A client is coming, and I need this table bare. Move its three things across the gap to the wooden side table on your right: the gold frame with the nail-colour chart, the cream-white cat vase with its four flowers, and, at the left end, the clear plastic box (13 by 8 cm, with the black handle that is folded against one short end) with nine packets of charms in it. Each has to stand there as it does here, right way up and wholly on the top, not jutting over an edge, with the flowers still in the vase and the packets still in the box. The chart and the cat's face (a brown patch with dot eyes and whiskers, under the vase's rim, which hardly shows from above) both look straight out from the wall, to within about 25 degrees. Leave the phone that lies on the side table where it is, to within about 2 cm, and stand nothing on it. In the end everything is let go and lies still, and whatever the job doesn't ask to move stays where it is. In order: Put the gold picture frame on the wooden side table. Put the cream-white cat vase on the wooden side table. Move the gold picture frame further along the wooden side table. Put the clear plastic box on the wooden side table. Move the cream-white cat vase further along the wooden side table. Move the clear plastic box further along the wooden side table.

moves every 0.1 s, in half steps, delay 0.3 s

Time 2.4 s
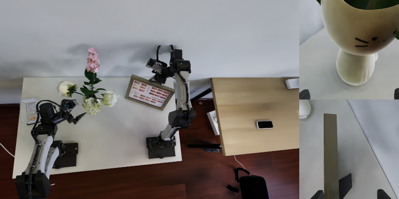C571 R552722350444583505529514595058 L455758303571546553561497421094

hold
hold
hold
hold
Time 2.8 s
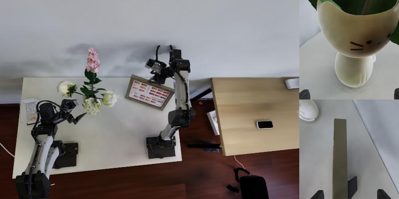C571 R550722348441581501526518595058 L455757303572545553560497420094

hold
R499516493497498501500 L505502502502500496500
R496534481493496501500 L512502508503500493500
R492548474488496503500 L518500513508502488500
R492552474488496503500 L524494520509502484500
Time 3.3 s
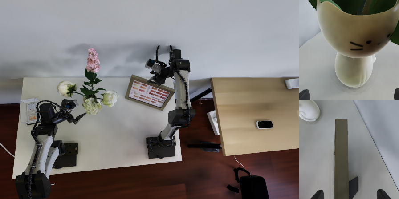C571 R550722348441581500526519595058 L455757303573544553560497420094

R492536483496496505500 L528490526511500481500
R491526490500498504500 L531488529513500480500
R492514494 L529482533516500479500
R495504498 L527476538518498480500
